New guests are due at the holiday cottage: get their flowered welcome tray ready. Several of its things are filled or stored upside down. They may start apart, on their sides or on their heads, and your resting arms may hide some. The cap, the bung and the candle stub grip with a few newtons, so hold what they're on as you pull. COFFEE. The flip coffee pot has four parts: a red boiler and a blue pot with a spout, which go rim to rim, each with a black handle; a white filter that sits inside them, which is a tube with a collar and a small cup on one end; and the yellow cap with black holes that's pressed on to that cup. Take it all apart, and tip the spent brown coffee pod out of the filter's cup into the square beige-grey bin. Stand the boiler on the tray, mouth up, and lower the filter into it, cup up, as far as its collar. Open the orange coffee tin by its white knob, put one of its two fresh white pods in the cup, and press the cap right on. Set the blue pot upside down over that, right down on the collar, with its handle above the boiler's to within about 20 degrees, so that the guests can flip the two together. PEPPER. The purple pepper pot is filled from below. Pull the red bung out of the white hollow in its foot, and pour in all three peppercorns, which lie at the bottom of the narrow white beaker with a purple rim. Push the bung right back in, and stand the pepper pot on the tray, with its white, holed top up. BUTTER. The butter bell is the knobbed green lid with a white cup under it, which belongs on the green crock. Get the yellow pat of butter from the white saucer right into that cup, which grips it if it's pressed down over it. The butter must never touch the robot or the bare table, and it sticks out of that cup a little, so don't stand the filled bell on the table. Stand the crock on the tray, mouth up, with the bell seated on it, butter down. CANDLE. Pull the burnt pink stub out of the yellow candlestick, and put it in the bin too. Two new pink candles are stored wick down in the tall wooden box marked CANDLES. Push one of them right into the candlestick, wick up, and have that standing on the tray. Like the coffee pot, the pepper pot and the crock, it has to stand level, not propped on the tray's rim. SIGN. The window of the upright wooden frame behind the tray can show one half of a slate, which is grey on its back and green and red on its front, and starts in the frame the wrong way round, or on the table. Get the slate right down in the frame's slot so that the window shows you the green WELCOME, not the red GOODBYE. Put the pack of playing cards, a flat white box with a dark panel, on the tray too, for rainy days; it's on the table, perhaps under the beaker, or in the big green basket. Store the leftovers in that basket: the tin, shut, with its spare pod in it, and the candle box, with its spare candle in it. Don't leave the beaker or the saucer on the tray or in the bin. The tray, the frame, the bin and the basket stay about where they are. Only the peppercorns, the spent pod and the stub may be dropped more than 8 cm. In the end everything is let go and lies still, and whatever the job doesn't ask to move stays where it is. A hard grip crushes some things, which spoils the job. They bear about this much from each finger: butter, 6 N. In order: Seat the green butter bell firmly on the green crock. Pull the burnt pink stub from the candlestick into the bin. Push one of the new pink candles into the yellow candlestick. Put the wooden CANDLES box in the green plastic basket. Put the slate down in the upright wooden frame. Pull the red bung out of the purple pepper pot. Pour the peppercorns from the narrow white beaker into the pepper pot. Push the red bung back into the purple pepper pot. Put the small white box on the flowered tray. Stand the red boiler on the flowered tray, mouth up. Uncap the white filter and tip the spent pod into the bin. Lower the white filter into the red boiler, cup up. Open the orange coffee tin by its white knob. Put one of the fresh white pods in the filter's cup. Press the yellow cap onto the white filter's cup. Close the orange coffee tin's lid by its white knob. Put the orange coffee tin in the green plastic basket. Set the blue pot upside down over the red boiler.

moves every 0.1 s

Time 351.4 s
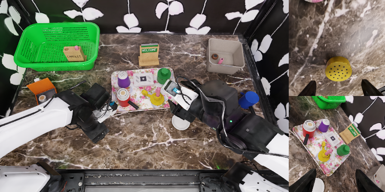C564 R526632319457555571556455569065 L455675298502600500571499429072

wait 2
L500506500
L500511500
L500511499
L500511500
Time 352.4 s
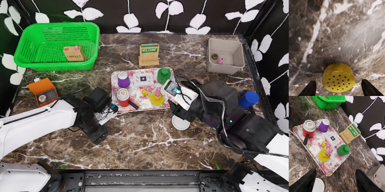C564 R526632319457555571556455569065 L455681298501600500570499429072

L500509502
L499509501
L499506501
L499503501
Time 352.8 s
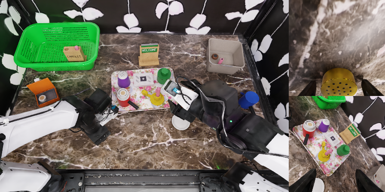C564 R526632319457555571556455569065 L455683298501600500570499429072

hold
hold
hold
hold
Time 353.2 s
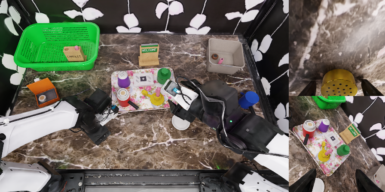C564 R526632319457555571556455569065 L455683298502600500570499429072

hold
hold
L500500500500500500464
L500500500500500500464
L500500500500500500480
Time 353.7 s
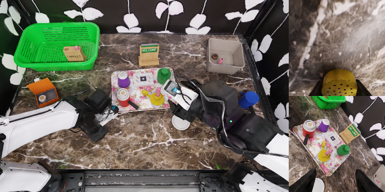C564 R526632319457555571556455569065 L455683298502600500570499429049

L500500500500500500488
L500500500500500500488
L500500500500500500488
L501494500
L501489500
L501479500
L502469502
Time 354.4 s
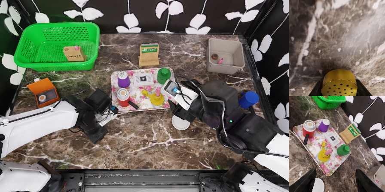C564 R526632319457555571556455569065 L454682297500600499570499429049

L504471504
L502480502
L500490499
L500493499
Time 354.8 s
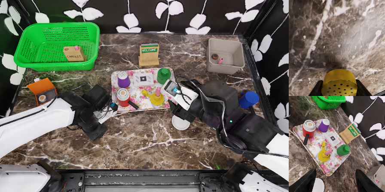C564 R526632319457555571556455569065 L454677298501600499570499429049

L501493501
L502493501
L502493502
L503494503
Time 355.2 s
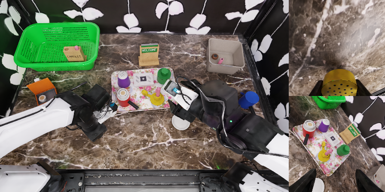C564 R526632319457555571556455569065 L454676298501600499570499429049

L502496502
L501499501
hold
hold
L500490499500499500490
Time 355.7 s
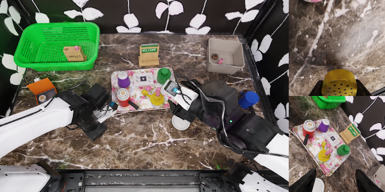C564 R526632319457555571556455569065 L455675298501600500570499429049

L500480498
L504470505500497500490
L507466510499496500490
L510470516498496501490
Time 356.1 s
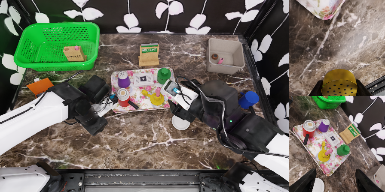C564 R526632319457555571556455569065 L458665302504600504572500431049

L511477518496497502490
L513486519495497504490
L514489522495497504490
L515490524496497503490
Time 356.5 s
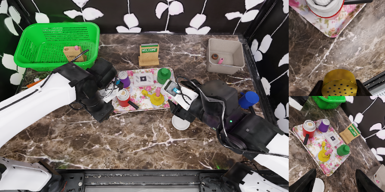C564 R526632319457555571556455569065 L464657311504600503574499433049

L516490525496497503490
L517492526496497503490
L517494527496497503490
L518498527496497503490
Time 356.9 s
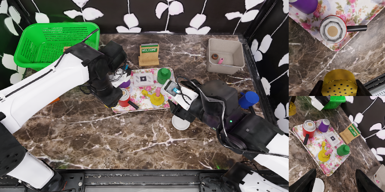C564 R526632319457555571556455569065 L471652321504600503576499435049

L517501528496498503490
L516507526496498503490
L512512523496498503490
L508515519496498503490
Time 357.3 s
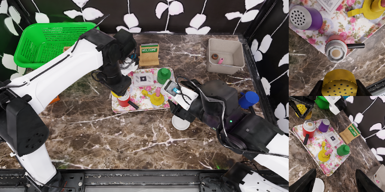C564 R526632319457555571556455569065 L477651330504600502577499436049

L506517515497499503490
L505517512497499503490
L503517509497499502490
L502517509498499502490
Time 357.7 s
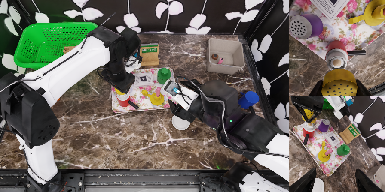C564 R526632319457555571556455569065 L479653334503600501577499437049

L501515507
L501516505
L501517506
L500519505
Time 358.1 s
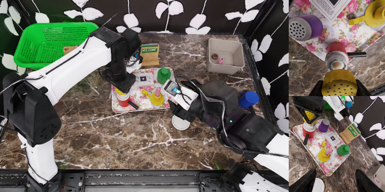C564 R526632319457555571556455569065 L480654334503600501577499437049

L499520504
L499520502498500502490
L498518502498500502490
L498517501498500502490
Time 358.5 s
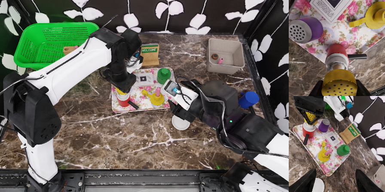C564 R526632319457555571556455569065 L480655335504600502577499437049

L497517501497500503490
L497517501497500503490
L498514501498500502490
L498509501
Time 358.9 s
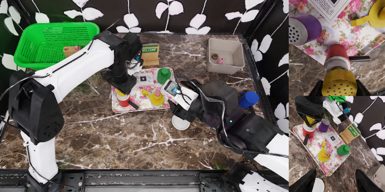C564 R526632319457555571556455569065 L480659335501600500577499437049

L499503501
hold
hold
hold
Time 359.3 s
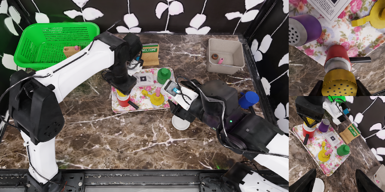C564 R526632319457555571556455569065 L480659335501600500577499437049

hold
L498501500
L497502500
L498503500
L499503500
hold
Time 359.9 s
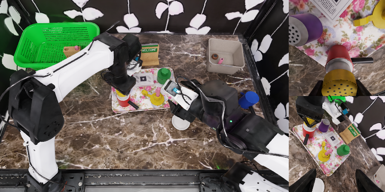C564 R526632319457555571556455569065 L480660335501600500578499437049

hold
hold
hold
hold
hold
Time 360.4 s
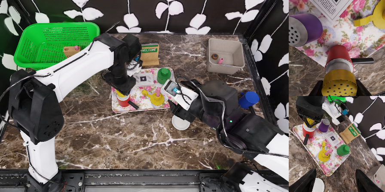C564 R526632319457555571556455569065 L480661335501600500578499437049

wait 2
L501499498
L502499496500501500490
L502499497
L502498498
L502497499
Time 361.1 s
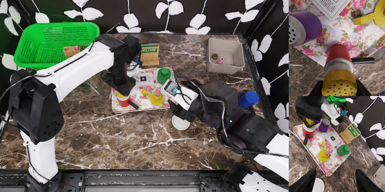C564 R526632319457555571556455569065 L479661335501600499577499437049

L502497499
L502497499
L502497499
L501497499
L501497500
L501497500
L501497500
L501497500
L501497500
L501497500
L501497500
L500497500
L500499500
L500501500
L500504500499500501490
L499506499
L499508499
L499510499
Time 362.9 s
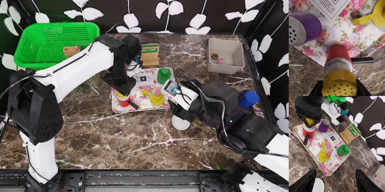C564 R526632319457555571556455569065 L479661335501600500577499437049

L500513500
L501514501500500500490
L500515500499500500490
L499516499498500501490
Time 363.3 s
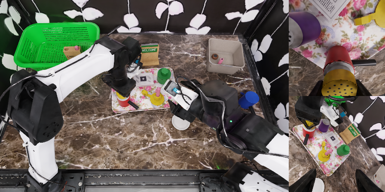C564 R526632319457555571556455569065 L479663335501600500577499437049

L499512499
L498514497497500502490
L498517496496500502490
L498517495496500503490
L497517495496500503490
L497517495496500502490
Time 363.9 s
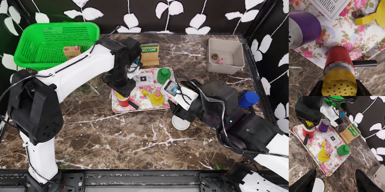C564 R526632319457555571556455569065 L479664335501600501577500437049

L498517496496500502490
L498515496496500502490
L498514496496500502490
L498513496496500502490
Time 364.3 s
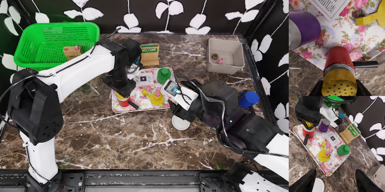C564 R526632319457555571556455569065 L479665335501600501577500437049

L498513496496500502490
L497510496496500502490
L497510496496500502490
L497510497496500502490
L497510496497500502490
L498510496497500502490
L498510496496500502490
L497510497496500502490
L497510497497500502490
L498510496497500502490
L498510496496500502490
L499505498498500501518
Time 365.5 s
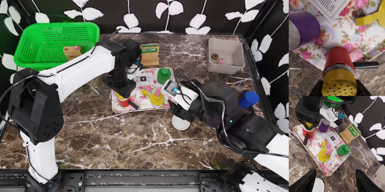C564 R526632319457555571556455569065 L479665335501600500577500437050

L500500500500500500518
L500499500500500499513
L501492502
L502486504502499498500
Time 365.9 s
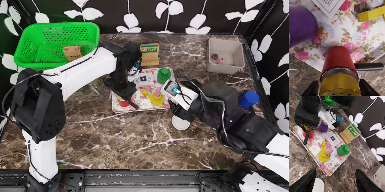C564 R526632319457555571556455569065 L479668333499600498577499436065

L503481504502500498500
L503473504503500497500
L503467505503499497500
L503461505503499497500
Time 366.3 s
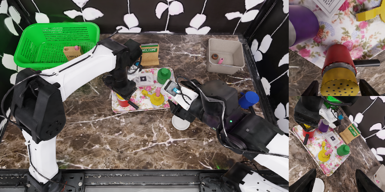C564 R526632319457555571556455569065 L479664334499600497577499436065

L503456504503499497500
L502464502503499497500
L500475500
L499483498
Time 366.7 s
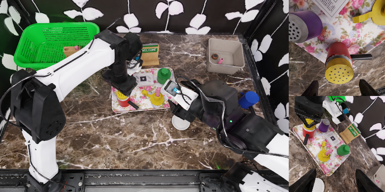C564 R526632319457555571556455569065 L479659334499600498577499436065

L501483500502499498500
L502483502503499497500
L502483503503499497500
L503484504504499497500
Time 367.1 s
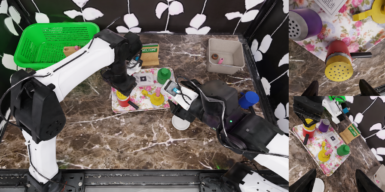C564 R526632319457555571556455569065 L479658334499600497577499436065

L502486503503500497500
L501489501503500498500
L501492501
L501496501
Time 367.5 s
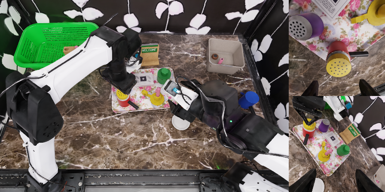C564 R526632319457555571556455569065 L479654334501600500577499437065

hold
hold
hold
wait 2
L491496502500496500477
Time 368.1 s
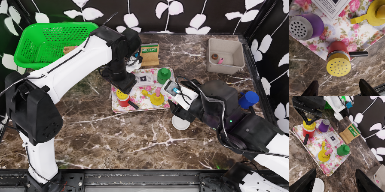C564 R526632319457555571556455569065 L479654335501600500577499437060

L481491505500493500477
L470485506501489500487
L460480507501486500500
L455481506502485500500
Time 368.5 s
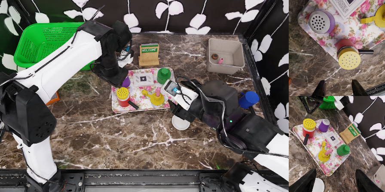C564 R526632319457555571556455569065 L472649337502600503583500445042

L454485503501485501500
L454492501499484502500
L454495502499484502500
L454498503499484502500
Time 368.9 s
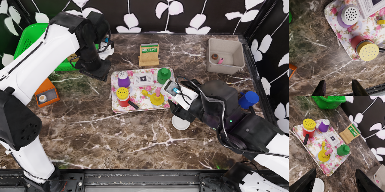C564 R526632319457555571556455569065 L458644340503600506591500460042

L453499502499484501500
L454500503500484501500
L454501503500484501500
L455503504500484501500
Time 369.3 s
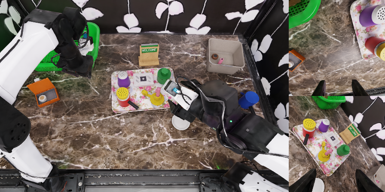C564 R526632319457555571556455569065 L444643341502600507597500476042

L455504506501484501500
L455506506501484500500
L456506506501484500500
L456506507502484500500
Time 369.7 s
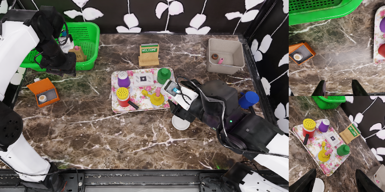C564 R526632319457555571556455569065 L429643343500600507600500494042

L456506507502484500500
L456508507502484500500
L456510508502484500500
L457513508501484500500
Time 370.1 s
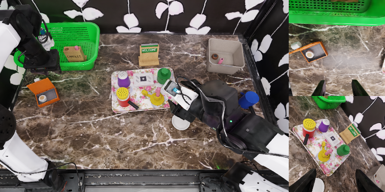C564 R526632319457555571556455569065 L415643345499599511599500511042

L457517508501485500500
L458522509500485500500
L458527510499485500500
L471526508498489499500
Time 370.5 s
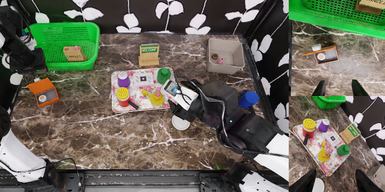C564 R526632319457555571556455569065 L402646347496599513596500527042

L474525508499490499500
L477523508499491500500
L476523507499491499500
L480523505498493499500
